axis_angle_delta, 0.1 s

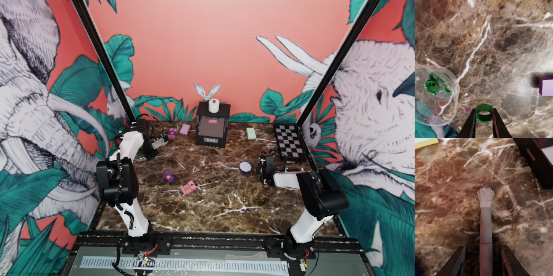R 392 -268 14, 67 -23 -70, -33 -94 -1, 40. L 389 349 102, 20 1 -98, -70 -70 -15, 21. Camera -115 53 863, 64 1 -77, 2 -100 1

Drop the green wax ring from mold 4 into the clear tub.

right position: -0.3 0.0 -0.6; rotation: -0.23 0.94 0.27 1.2; gripper: 4.0
left position: 5.4 6.7 0.9; rotation: 0.51 -0.83 0.21 6.6; gripper: 0.0
